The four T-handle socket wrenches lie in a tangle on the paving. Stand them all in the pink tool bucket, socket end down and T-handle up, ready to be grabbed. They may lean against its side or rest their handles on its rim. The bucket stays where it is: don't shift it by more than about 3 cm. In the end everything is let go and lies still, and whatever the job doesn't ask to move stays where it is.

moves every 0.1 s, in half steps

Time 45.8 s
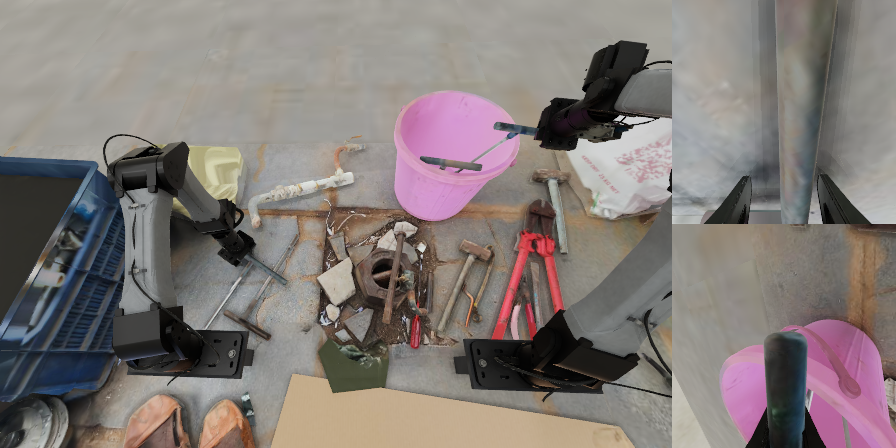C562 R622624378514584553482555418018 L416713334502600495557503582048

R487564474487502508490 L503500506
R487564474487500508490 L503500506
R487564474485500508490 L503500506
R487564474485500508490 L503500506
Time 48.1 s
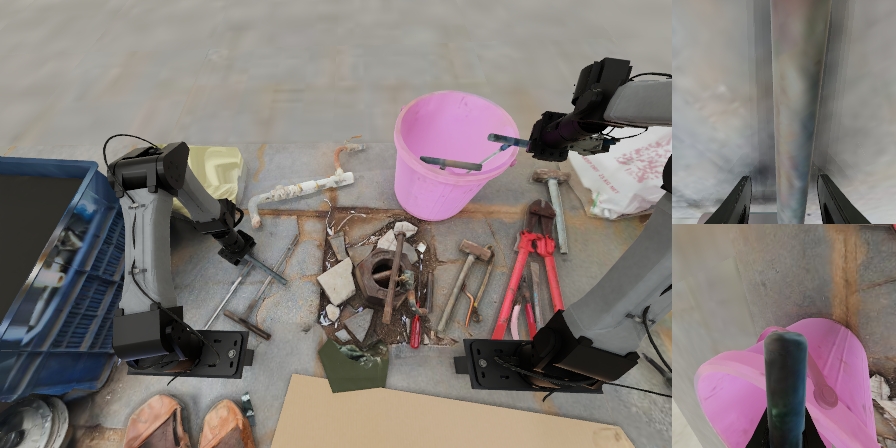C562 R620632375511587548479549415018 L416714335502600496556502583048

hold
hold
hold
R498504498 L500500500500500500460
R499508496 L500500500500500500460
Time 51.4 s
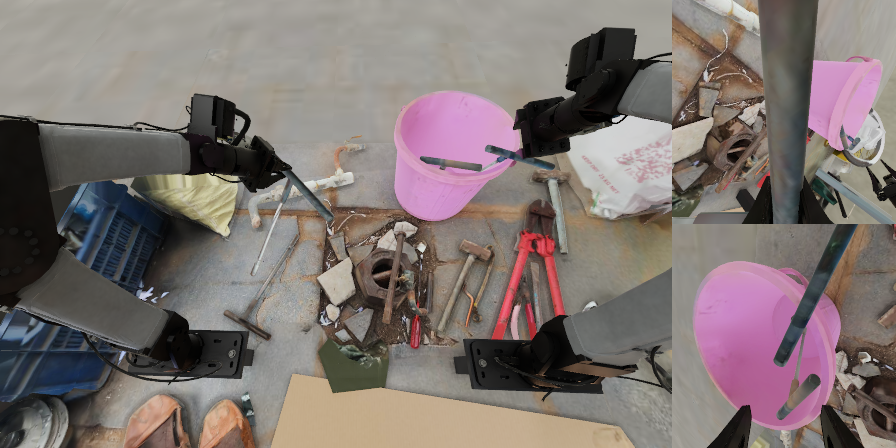C562 R595610361506586551518549415052 L471618354560569542553427544017

R397376458508434455512 L615282531556532445490
R398370461514434455509 L614280523555534447490
R400360465520432456511 L611276516555538447490
R397350466524432457507 L608274510555538449490
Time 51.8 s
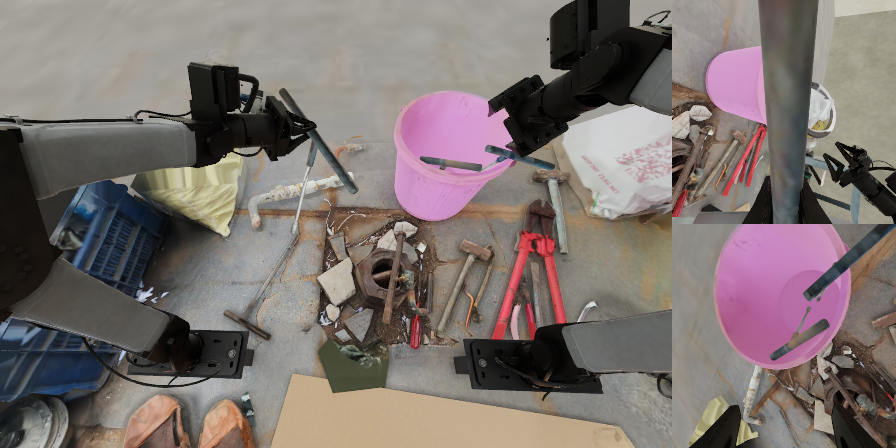C562 R575594353501584555556545430067 L488593360579539548537408513017

R398348464528430459506 L600278503555540451490
R398352463529430459500 L597292497552540454490
R397356456531430460500 L588322493548538460490
R395358454533430462500 L578346488543536465490
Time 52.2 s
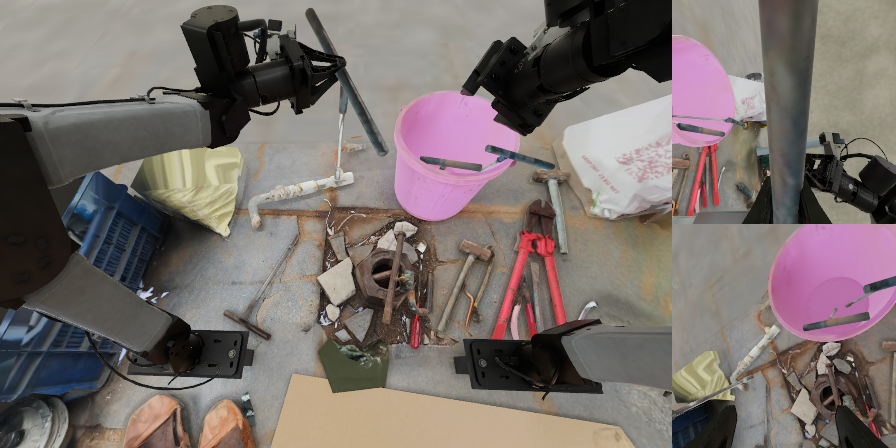C562 R555573346490577563584540464071 L503565363591505540514403480017

R396362450535428462500 L560370486536530472490
R396364450537428464500 L548384484531526476490
R396376448537430466500 L530406484524518483490
R398386450536434468500 L518424484520514488490
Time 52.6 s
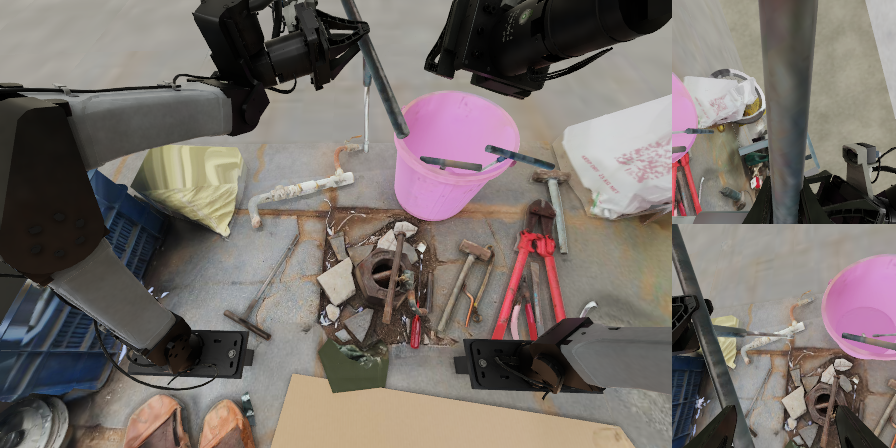C562 R535553338473568568595530508071 L511555363595491531502405468017

R415416459532444470500 L508440487515510492490
R427440470526454473500 L504444488515508492490
R454468482517470476500 L502446488515506494490
R471478490512482483500 L500446488515506494490
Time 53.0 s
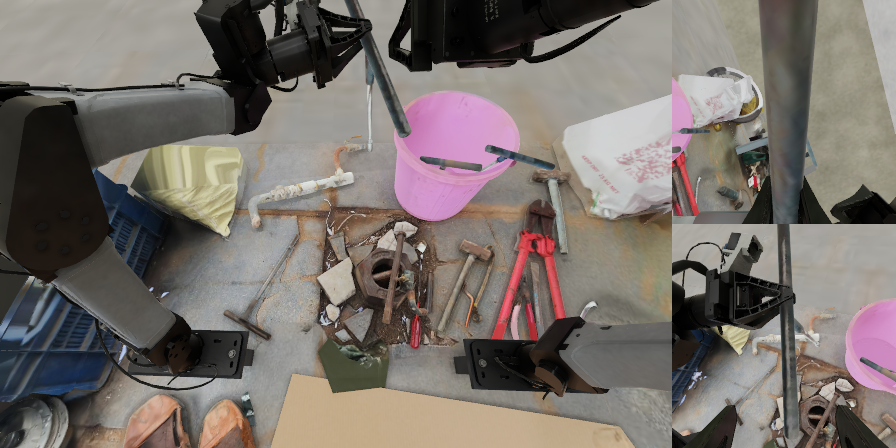C562 R523545332462563568592519534071 L512554363595490529500405468017

R491484495509492489500 L500446488515506494490
R498486498507496493500 L500446488515506494490
R502488498505500495500 L499448490515504496490
R502486498505500495500 L499448490515504496490
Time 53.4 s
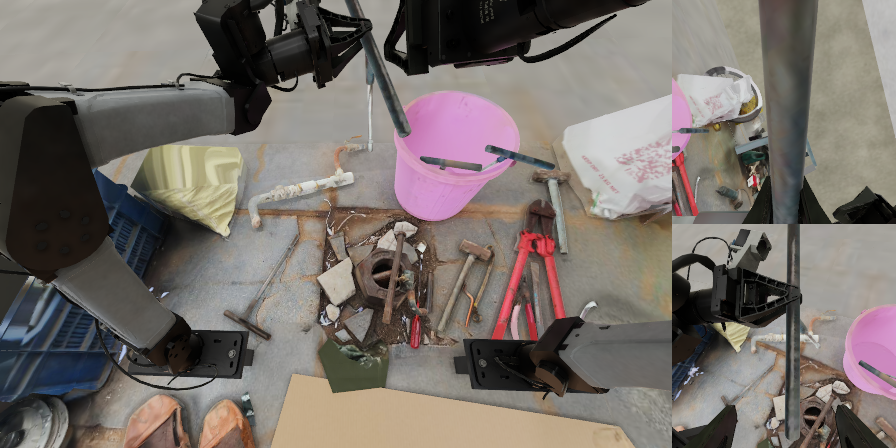C562 R522544332462563567591516537071 L512554363595490529500405468017

R500488500504500497500 L499448490515504496490
R500488500504500497500 L499446490517504494490
R500490500 L499446490515504494490
R500490500 L499448490515504496490
R500490500 L499448490515504496490
R500490500 L499448490515504496490
R500490500 L499448490515504496490
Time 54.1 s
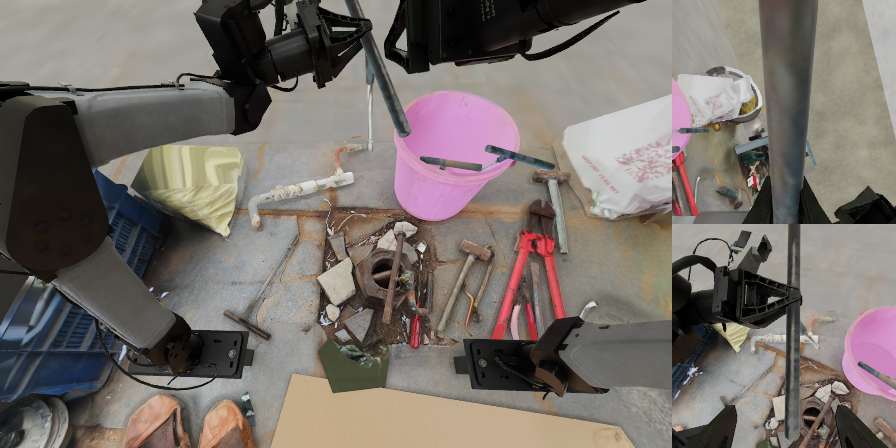C562 R522544332462563568591515538071 L512554363595490529500405468017

R500492498 L499446490517504496490
R502494498 L499446490517504494490
L499446490517504494490
L499448490515504496490
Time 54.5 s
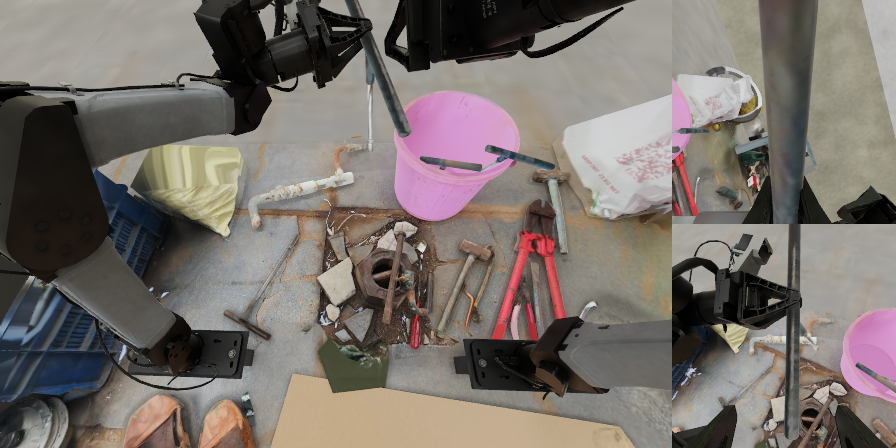C562 R522543332462562568592514538071 L512554363595490529500405468017

L499448490515504496490
L499448490515504496490
L499448490515504496490
L499448490515504496490
L499448490517504496490
L499446490517504494490
R497506506 L499446490517504494490
